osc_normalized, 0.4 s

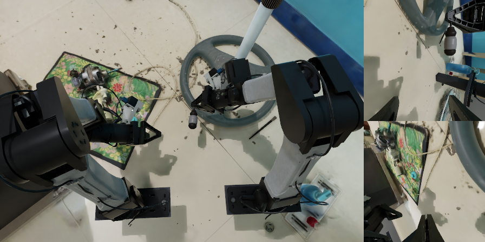R 308 -8 143, 9 75 -66, -11 -65 -75, 5. L 202 135 162, 5 -80 -60, -11 -60 79, 68. Camera 52 53 846, 27 -2 -96, -4 -100 1

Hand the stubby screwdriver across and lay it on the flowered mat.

[0.000, 0.284, 0.044, 0.107, -0.065, 0.129, 1.00, 0.039, -0.090, -0.026, -0.061, 0.166, -0.011, -0.49]
